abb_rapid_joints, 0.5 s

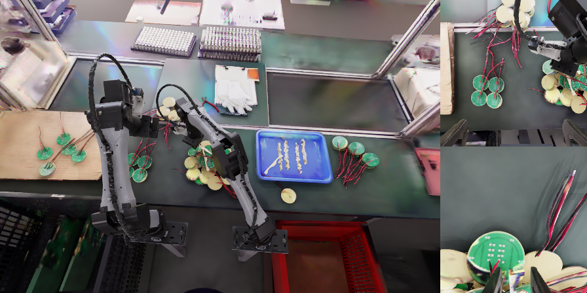R joints 38 140 128 -79 0 -29, 372 93 47, -1 -2 -100, 92 -39 -1, 30. L joints 14 77 98 -85 6 12, 270 242 301, 46 -1 -89, 0 -100 1, 93. Camera -160 -32 964, 50 2 -87, 7 -100 2
T_ROB_R: MoveAbsJ [37.6,140.2,127.7,-78.8,0.1,-29.0], vmax, fine, tool0;
T_ROB_R: g_MoveTo 29.7;
T_ROB_L: MoveAbsJ [13.8,76.5,98.1,-84.9,6.5,12.3], vmax, fine, tool0;
T_ROB_L: g_MoveTo 93.2;

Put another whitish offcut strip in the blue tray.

T_ROB_R: MoveAbsJ [37.6,139.6,126.4,-78.2,0.1,-28.7], vmax, fine, tool0;
T_ROB_R: g_MoveTo 29.5;
